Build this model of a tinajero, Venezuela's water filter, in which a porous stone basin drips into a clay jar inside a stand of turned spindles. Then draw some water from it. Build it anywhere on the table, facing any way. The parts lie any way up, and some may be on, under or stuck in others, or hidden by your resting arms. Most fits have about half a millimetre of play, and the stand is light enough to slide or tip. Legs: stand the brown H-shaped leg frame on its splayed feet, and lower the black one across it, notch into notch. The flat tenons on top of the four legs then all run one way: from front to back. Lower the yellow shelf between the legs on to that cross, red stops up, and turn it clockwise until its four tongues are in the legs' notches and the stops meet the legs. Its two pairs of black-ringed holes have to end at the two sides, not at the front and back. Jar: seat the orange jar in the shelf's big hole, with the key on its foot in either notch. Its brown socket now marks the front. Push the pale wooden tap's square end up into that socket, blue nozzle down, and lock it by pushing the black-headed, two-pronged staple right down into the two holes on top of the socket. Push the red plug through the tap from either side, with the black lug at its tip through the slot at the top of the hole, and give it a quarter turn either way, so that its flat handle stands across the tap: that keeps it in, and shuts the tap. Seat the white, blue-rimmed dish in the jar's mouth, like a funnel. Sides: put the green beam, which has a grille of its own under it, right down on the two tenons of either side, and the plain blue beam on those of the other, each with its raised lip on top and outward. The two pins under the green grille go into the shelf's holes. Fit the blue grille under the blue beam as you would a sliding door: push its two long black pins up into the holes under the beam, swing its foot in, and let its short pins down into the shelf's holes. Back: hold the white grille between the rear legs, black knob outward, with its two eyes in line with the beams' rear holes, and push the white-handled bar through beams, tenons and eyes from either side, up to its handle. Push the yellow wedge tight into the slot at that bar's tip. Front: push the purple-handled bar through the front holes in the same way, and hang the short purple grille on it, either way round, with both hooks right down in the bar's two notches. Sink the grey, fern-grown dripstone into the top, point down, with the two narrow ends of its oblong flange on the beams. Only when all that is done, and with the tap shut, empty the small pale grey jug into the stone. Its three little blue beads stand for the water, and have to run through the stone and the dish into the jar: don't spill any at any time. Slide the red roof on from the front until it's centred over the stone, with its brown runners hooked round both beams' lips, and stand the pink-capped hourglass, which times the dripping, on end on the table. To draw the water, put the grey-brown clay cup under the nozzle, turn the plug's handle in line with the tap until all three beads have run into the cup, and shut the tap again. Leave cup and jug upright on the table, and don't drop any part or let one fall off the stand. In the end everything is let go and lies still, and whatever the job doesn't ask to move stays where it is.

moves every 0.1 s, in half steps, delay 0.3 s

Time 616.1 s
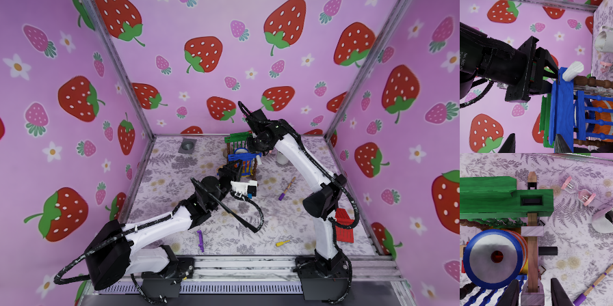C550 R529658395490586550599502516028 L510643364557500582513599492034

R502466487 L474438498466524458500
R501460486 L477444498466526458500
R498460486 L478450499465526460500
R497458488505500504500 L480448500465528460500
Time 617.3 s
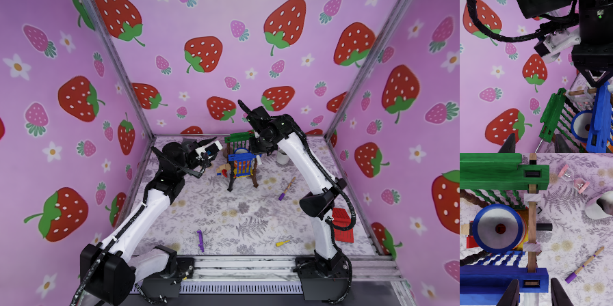C550 R531650384493589545598498520028 L489626378572502570554561442034

R484466461512474497500 L490482527482530477500
R483474475513476499500 L491488526487530481500
R481480479513476499500 L491492528493530482500
R479482475513472499500 L485498544495528484500
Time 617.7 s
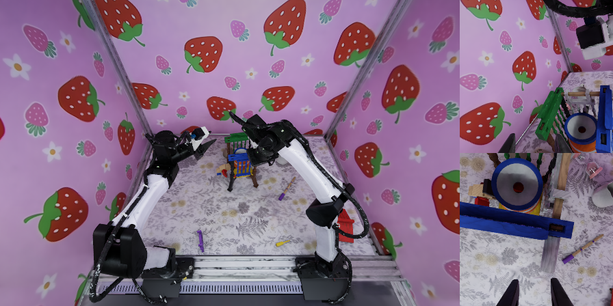C550 R528649368494593537593492536028 L483630389579505562556537426034

R473478475513470502500 L480516550494526488500
R472478477515470503500 L486522547497526490500
R469482477515470503500 L488522546502524491500
R471486476512468504500 L492528544505522494500
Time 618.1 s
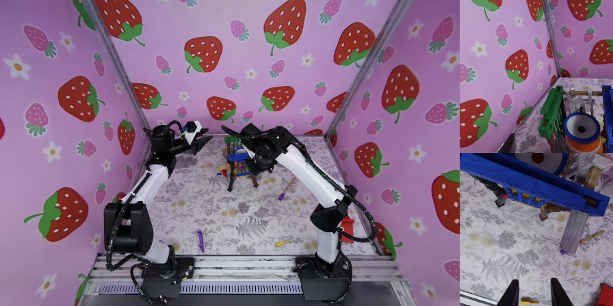C550 R527654361497595532586487549028 L479636397585503553551525418034

R471488476512468504500 L498534543506520495500
R472490477511468506500 L501538543510520497500
R475494474511468506500 L511540543511518498500
R473496473511468506500 L516542542513516499500
